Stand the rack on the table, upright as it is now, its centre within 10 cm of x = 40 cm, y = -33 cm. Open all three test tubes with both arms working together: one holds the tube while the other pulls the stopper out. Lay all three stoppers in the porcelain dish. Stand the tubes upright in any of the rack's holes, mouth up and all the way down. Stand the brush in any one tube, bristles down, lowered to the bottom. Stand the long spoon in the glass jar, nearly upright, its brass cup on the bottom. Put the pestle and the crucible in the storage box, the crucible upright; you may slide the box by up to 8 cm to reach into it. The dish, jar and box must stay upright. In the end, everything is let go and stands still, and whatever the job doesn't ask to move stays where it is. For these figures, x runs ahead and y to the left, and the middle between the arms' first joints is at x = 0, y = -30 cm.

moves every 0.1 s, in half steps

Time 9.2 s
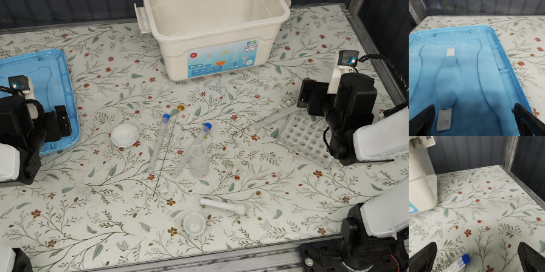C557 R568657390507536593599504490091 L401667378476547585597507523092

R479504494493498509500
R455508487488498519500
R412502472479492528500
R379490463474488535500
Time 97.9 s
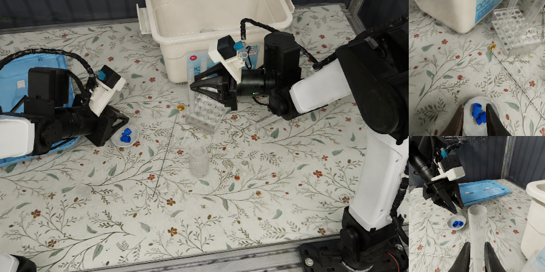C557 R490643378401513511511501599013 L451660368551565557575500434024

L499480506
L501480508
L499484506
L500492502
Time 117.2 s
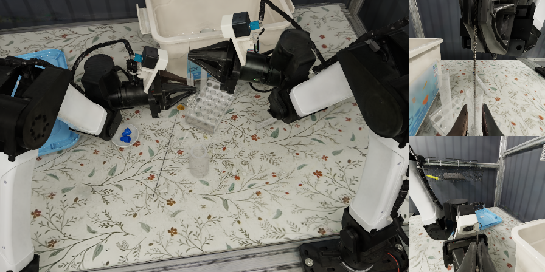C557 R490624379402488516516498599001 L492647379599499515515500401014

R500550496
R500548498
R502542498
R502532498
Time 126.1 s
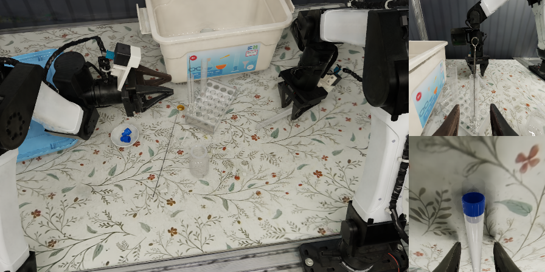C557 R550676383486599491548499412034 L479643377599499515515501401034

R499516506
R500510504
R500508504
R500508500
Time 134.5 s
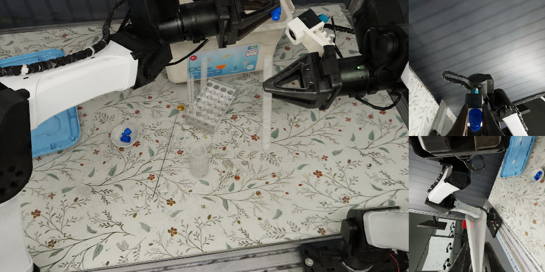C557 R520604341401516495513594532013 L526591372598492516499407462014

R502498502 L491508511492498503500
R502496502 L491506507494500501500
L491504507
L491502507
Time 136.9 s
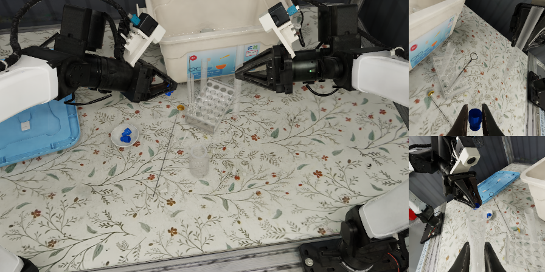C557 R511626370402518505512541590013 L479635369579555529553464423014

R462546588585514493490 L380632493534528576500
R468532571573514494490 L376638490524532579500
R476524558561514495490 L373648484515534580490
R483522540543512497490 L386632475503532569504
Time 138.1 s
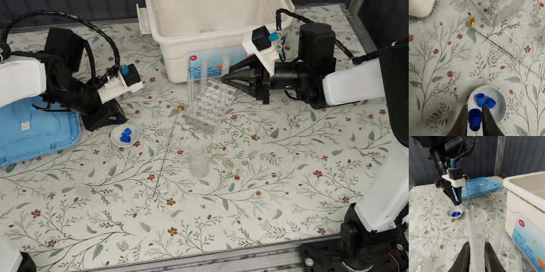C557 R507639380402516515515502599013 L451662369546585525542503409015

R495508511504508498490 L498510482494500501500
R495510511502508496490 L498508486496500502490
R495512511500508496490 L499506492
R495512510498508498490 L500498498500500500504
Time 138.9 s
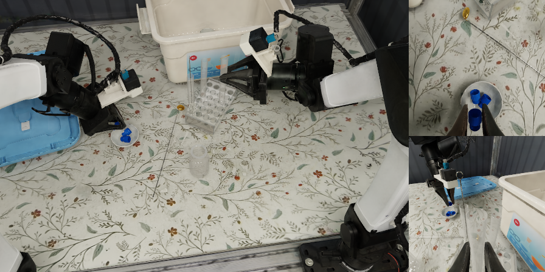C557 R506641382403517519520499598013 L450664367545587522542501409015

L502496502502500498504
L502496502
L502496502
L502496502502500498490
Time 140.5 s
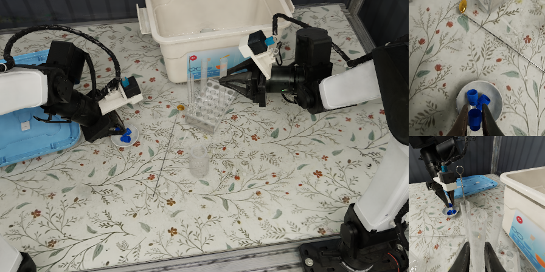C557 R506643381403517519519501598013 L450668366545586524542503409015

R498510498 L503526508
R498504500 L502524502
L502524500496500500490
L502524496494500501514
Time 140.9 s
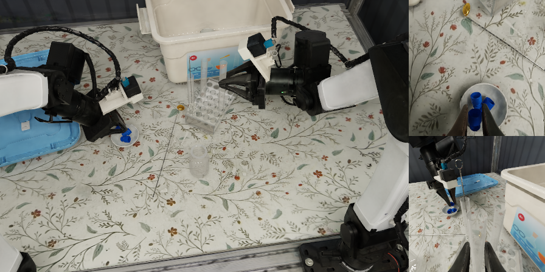C557 R506644381403518519519502598013 L451668367546585526542505410015

L502524496494500501509
L501524494492500501506
L498524496492500501500
L498520496494500501500
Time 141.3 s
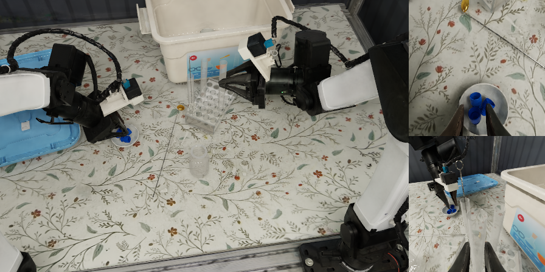C557 R506644381403517519519501598013 L450670367546586524542503409023

L500510498
hold
L500476498
L499450494498500500500
L500420496
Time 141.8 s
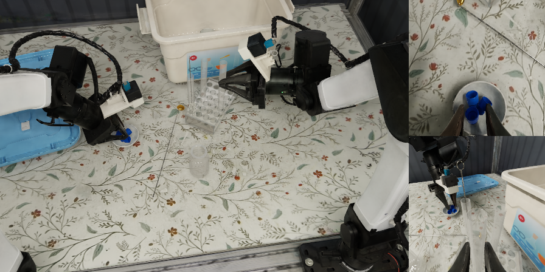C557 R506644381403517518519501598013 L450670365545587521542500409023

L501390506504500498500
L501404508506500499500
L500438498
L499472490
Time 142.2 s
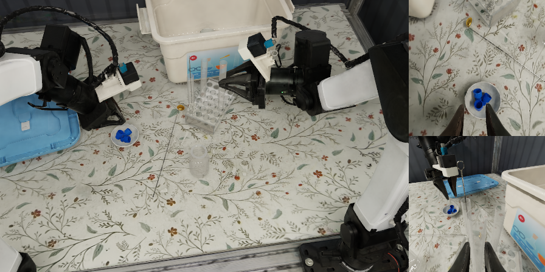C557 R506644381403517518519501598013 L451660367545586524542503409023

L499482490
L500480496
L500480500
L502478502
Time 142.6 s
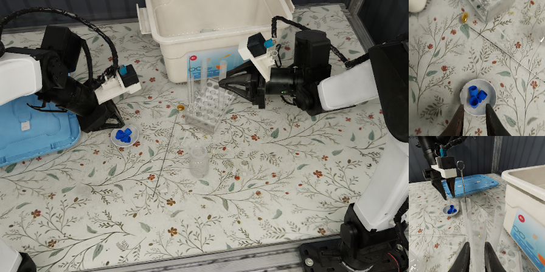C557 R506644381403517518519501598013 L450660366545587521542500409023

L501478506506500499500
L501482506506500499500
L502490504
hold
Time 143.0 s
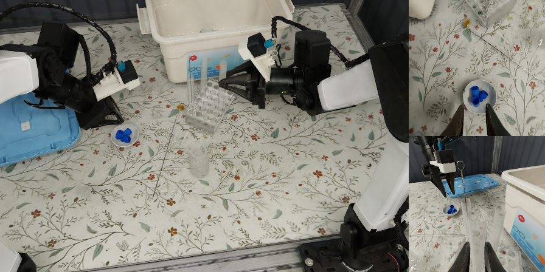C557 R506644381403517518519501598013 L450657366545586523542502409023

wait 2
R500504500
R500506500
R502510500
R502514500
R502518500
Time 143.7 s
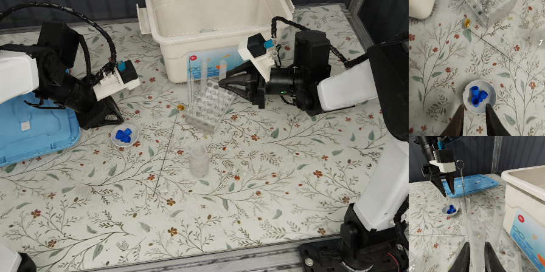C557 R506644381403517518519500598013 L450657366545586523542502409023

R502520500
R502526500
R502530498
R502534498
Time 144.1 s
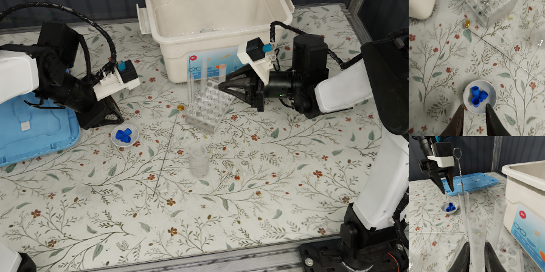C557 R506647381403517518519501598013 L450657366545586524542502409023

R502536498
R500530500
R500524500
R500514500
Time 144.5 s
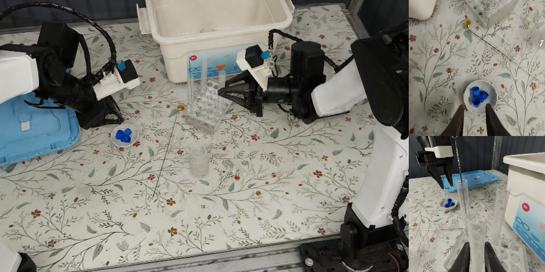C557 R505652381403517518518501598013 L450657367546586524542503409023

R502508498
R502508498
R502508498
R502508498
R502510498
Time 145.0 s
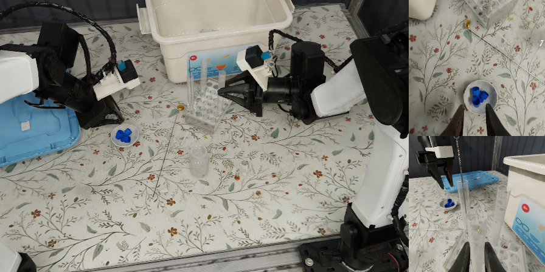C557 R505651381403517518518500598013 L450657367546586524542503409023

R502508498
R502508498
R502508498
R502508500
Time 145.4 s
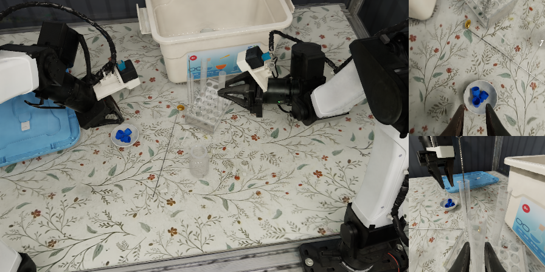C557 R505652381403516518518499598013 L450657367546586524542503409023

R502508500
R502508500
R502506500
R502506500
R500506500
R500506500
R500506500
R502506500
R502506500
R500506500496500498522 L503504506498484502500
R500506500498500498522 L509508513496470504500
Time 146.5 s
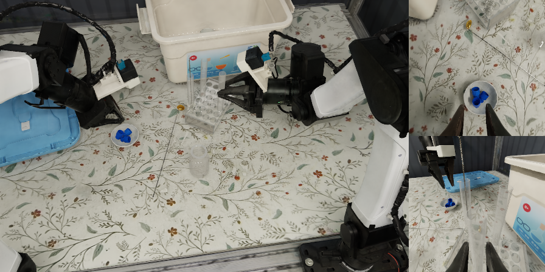C557 R506653381403517517518501598025 L451657367545586525545502411023

R500504500498500498518 L539516512502450504500
R500488504506500501500 L565526509507436507500
R514478500512498503500 L568526503512424503500
R529474495514496504500 L555508516522414500500
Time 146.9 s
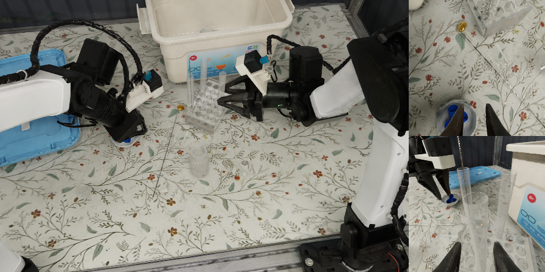C557 R506655380403520517518504598034 L463664363536588531564501423023

R554468488512498501500 L529492527529404493500
R576456486510500501500 L519484528533402490500
R578440484497512494540 L520480520536404482500
R571436480483524486540 L521476514539408478500
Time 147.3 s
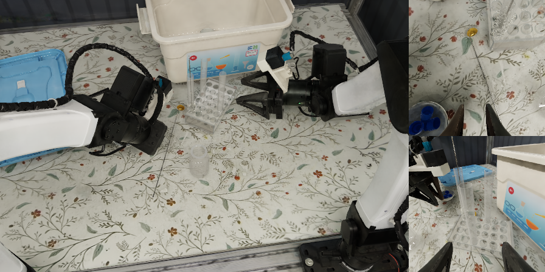C557 R518651380406522524526503597064 L471667361522584550588505453023

R554434466481524486537 L527474509535426476500
R549440461485526486518 L532470505533442477500
R533470471489518491509 L517470514526460483500
R520492482490512495500 L500476516519470490500
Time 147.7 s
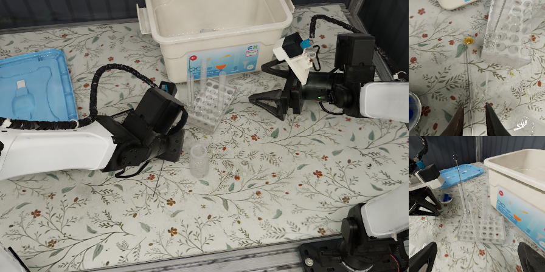C557 R525641376410529533536505593090 L478666359518577562596500473023

R509506493492506497500 L484484518514478498500
R504502496 L482488516512484501500
R504494500 L482490514510488503500
R504488502 L483492512510490503500
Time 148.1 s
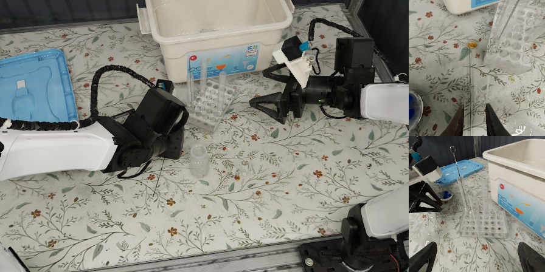C557 R525643375411531534538508592090 L477665360516575564598499478023

R502488502 L487494511508492503500
R502488502 L489494507506494503500
R500490500 L495494506
R500492500 L498496502
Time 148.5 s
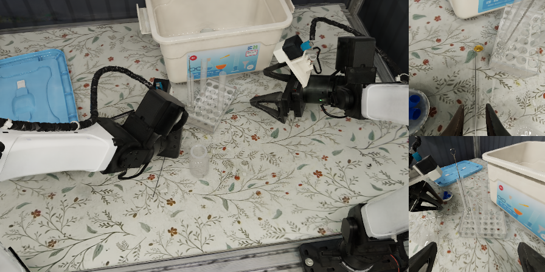C557 R525642375411531534538507592090 L476664361512573567598501481023

R500494500
hold
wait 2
L504522498502502500500
L506544499
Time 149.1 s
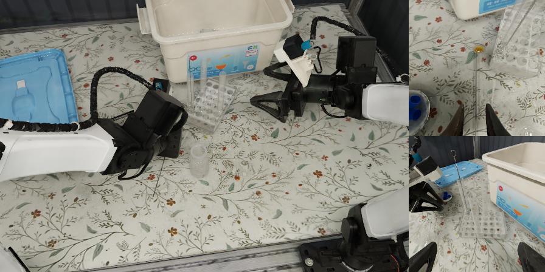C557 R525641375411531535538507592090 L476665361512572568598500482023

L504564500
L506576501
L508560501
L510538503
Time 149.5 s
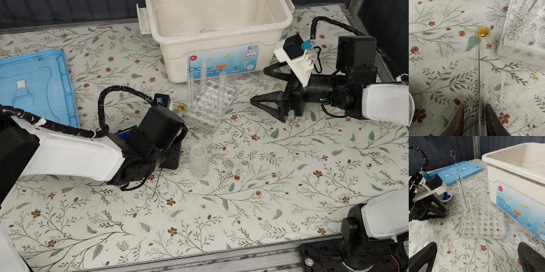C557 R525641375411531535538507592090 L475675360511574567598501482023

L511516505
L510510503
L506512501
L502516496
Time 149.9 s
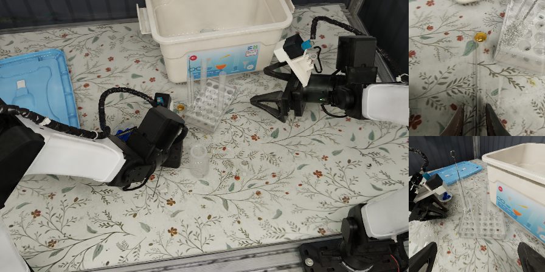C557 R525641375411531535538507592090 L476675362513571569598499482023

L502518496
L501518494496502504500
L501516494
L502508496
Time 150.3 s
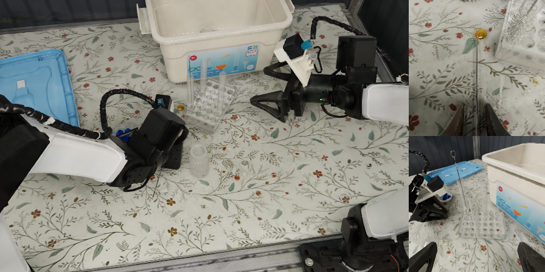C557 R525641375411531535538507592090 L476676362513572568598500482023

L502506496
L502506496
L502506496498502502477
L500506496498502502477
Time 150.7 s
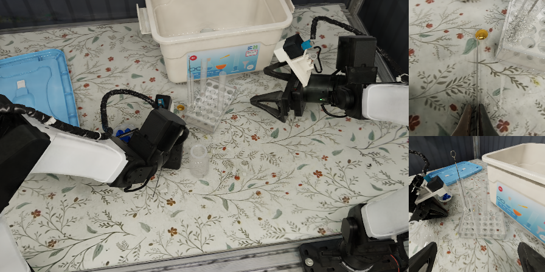C557 R525641375411531535538507592090 L476676362512571569598501482004

L502506496496502502494
L502506496
L502506496
L502504496
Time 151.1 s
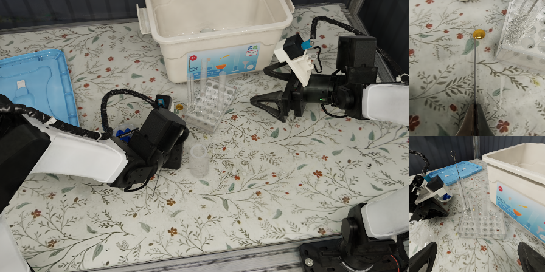C557 R525641375411531535538507592090 L476676362512571569598501482001

L501478492
L499452490494502499500
L494430477483496488500
L493412469473490475500
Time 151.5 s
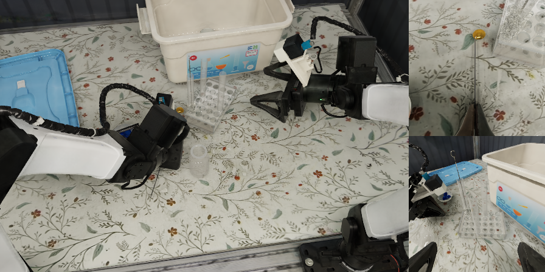C557 R525641375411531535538507592090 L476673359513577563598499480001

L487408470464476462500
L483416470455468455500
L473428467447460454500
L474432459443458453500
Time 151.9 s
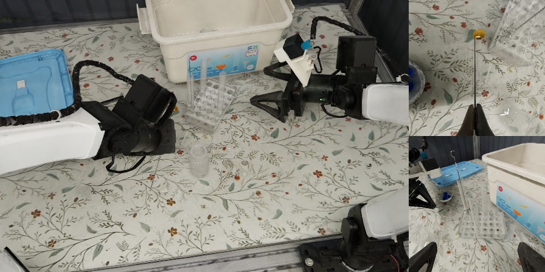C557 R525641375411531535538507592090 L475663355521586547597478497001

L482424458441456451500
L488412458441454451500
L492404459441454453500
L495398455441454455500
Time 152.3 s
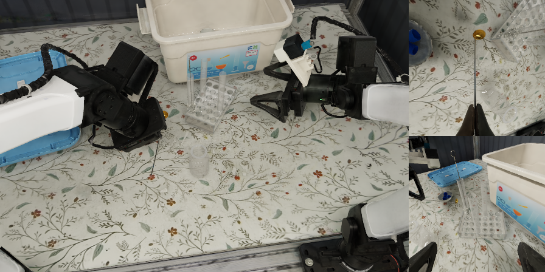C557 R525641375411531535538507592090 L473652350532591526588462527001

L499394452438454457500
L501390452436454459500
L505386452434454461500
L509390453430456462500
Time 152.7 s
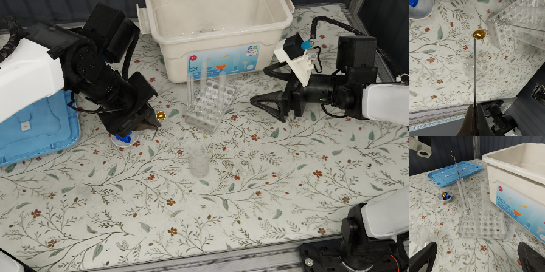C557 R525641375411531535538507592090 L475636347547588508571457556001

L517398454423460465500
L523402454419462467500
L536408462417466471500
L548410465416470475500
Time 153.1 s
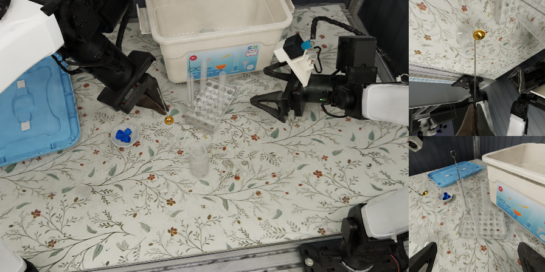C557 R525641375411531535538507592090 L481623345560579488554471579001

L561442475424482482500
L571474478433492489500
L559504476446498494500
L545516477460500496500
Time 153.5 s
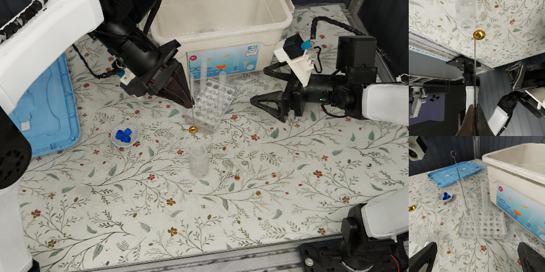C557 R525641375411530535538507592090 L492623345564570468551493586001

L518518480474496497500
L504518486486494496500
L499510488490494497500
L499498490494496495500
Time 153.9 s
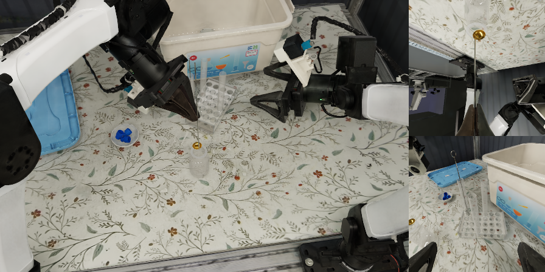C557 R525641375411530535538507592090 L493629344563568463550500586001

L501478494499496494500
L499478492499496494500
L499478490498496496500
L497478490498496496500
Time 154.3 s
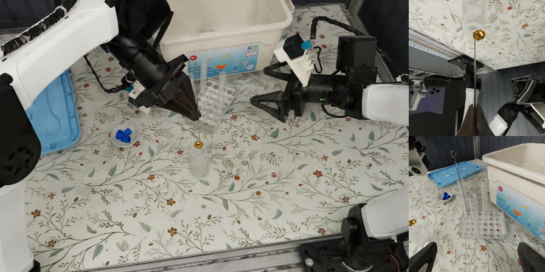C557 R525641375411530535538507592090 L493629344564568463550500587001

L497478490
L497480492
L498486496
L498494498
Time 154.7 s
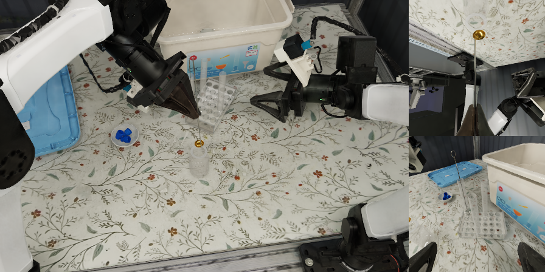C557 R525641375411530535538507592090 L493626343565567464549499587001

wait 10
L498506498
L498510498498502500500
L498516498
L500516500498502498500
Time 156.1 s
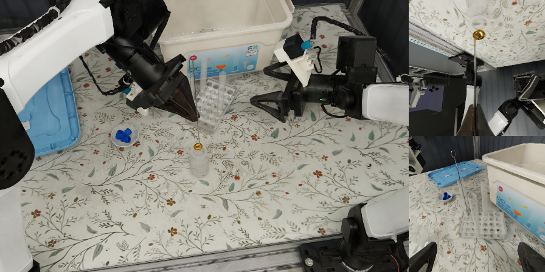C557 R525641375411530535538507592090 L493627342565567463549501587001

L502520500
L506522505
L507524507
L507524507504502496500
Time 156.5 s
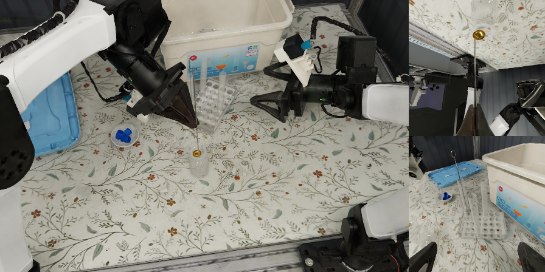C557 R525641375411530535538507592090 L493631341564566461549504587001

L507528509504502496500
L507530511504502496500
L505538513506502499500
L502550514508502503500
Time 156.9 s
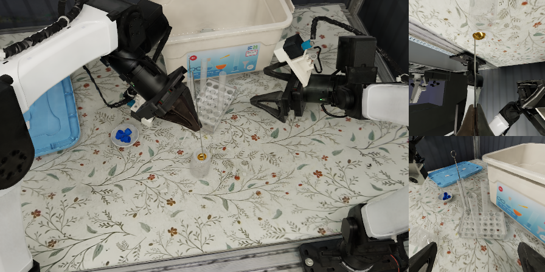C557 R525641375411530535538507592090 L494633341567562459549503587001

L500564516510502505500
L500570520511502507500
L502566520510502503500
L502566518510502503500
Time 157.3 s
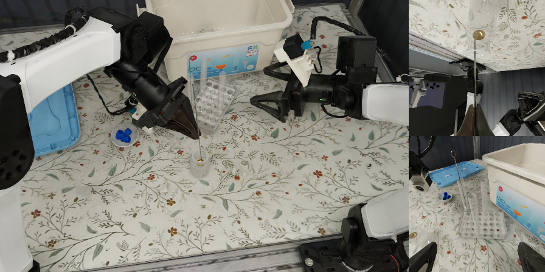C557 R525641375411530535538507592090 L493640341566564460549503587001

L502566516508502503500
L502564516506502503500
L502554516506500503500
L500548514
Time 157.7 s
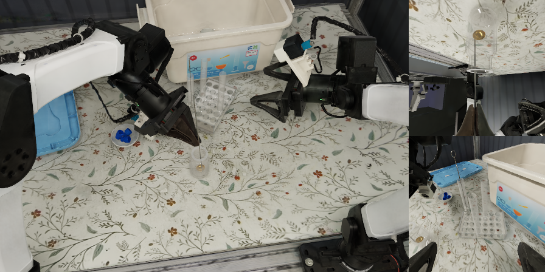C557 R525641375411530535538507592090 L493646341566564461550502587001

L501536512
L501528512
L501524512
L501522510
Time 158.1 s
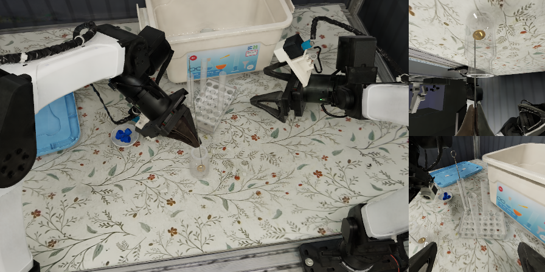C557 R525641375411530535538507592090 L494647342566564461550501587001

L499522508
L499522508
L499520508
L499516506
